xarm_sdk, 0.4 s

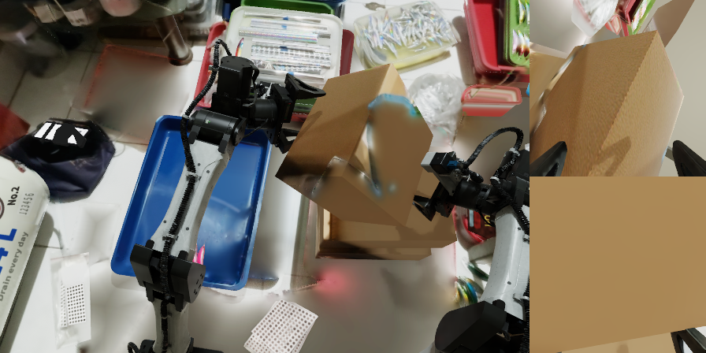R 441 -243 235, 43 74 -52, 90 -42 14, 90. L 501 1 344, 31 -90 -30, 48 -12 87, 94. Camera 94 41 950, 39 5 -92, 14 -99 0
right.set_servo_cartesian([441.0, -243.2, 234.9, 165.3, -57.3, 77.1])
right.set_gripper_position(810)
left.set_servo_cartesian([501.5, 0.9, 344.0, 108.8, 23.5, 26.5])
left.set_gripper_position(850)

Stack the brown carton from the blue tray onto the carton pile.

right.set_servo_cartesian([424.0, -271.6, 210.4, 173.3, -52.9, 68.5])
right.set_gripper_position(813)
left.set_servo_cartesian([524.5, 14.2, 304.0, 109.6, 24.6, 29.3])
